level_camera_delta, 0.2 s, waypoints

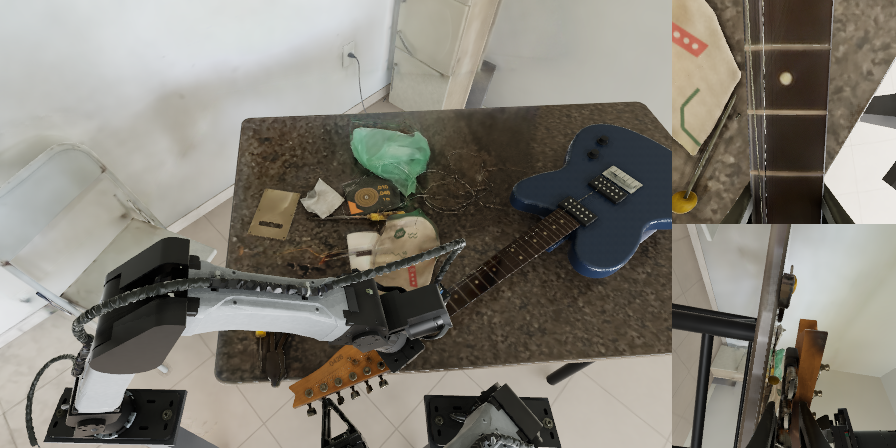R -10 718 141, -38 2 93, -18 -98 -5, 18. L 111 681 245, 33 91 23, 56 1 -83, 40. Camera 737, 0 81 59, 100 0 0

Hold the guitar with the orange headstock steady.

R500499500501500499489 L500500500500500500494
